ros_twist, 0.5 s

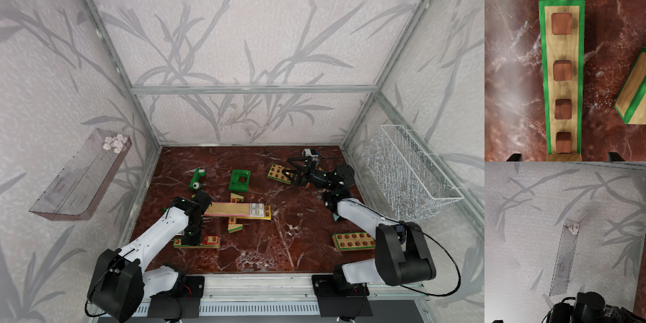R 343 -114 305, 37 92 11, 13 6 -99, 80. L 159 254 84, 0 12 -99, 100 -2 -1, 51. Camera -116 56 886, 64 0 -77, -1 -100 -1

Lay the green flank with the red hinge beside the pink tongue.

right_twist: {linear: {x: 0.000, y: 0.000, z: 0.000}, angular: {x: 0.00, y: 0.00, z: 0.00}}
right_gripper: {position: 0.080}
left_twist: {linear: {x: -0.001, y: 0.001, z: 0.000}, angular: {x: 0.00, y: 0.01, z: 0.01}}
left_gripper: {position: 0.052}
